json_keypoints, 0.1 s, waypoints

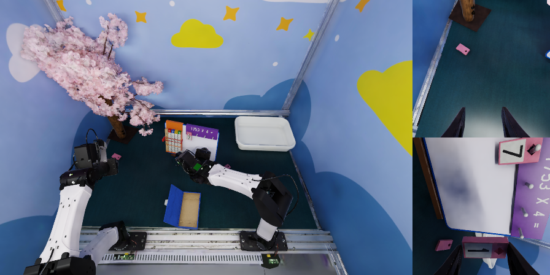R 346 -47 174, 85 -15 -50, 47 -18 86, 50. L 264 362 211, 64 13 -75, 19 -98 0, 42. Camera -135 -51 894, 63 -1 -78, 0 -100 1
{"right": {"points": [243.5, -29.0, 234.1, 329.2, -40.4, 143.8, 362.3, -53.4, 204.0]}, "left": {"points": [186.5, 347.1, 301.3, 269.7, 331.9, 210.6, 257.7, 393.0, 210.8]}}

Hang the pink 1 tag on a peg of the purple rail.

{"right": {"points": [278.6, -9.9, 232.2, 385.5, -35.8, 181.9, 394.1, -38.0, 209.9]}, "left": {"points": [186.1, 346.7, 301.7, 269.7, 331.7, 211.3, 257.4, 393.2, 211.4]}}
